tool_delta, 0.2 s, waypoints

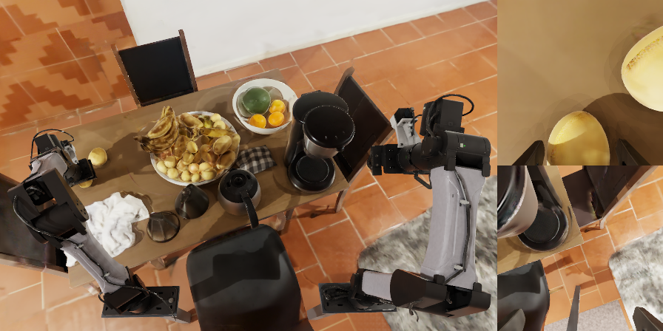R 348 631 383, -3 89 45, 100 2 2, 92. L -569 905 486, -16 93 32, 90 0 44, 61. Camera 934, 0 86 51, 100 0 0

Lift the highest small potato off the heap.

R500500500 L500501497499500500501
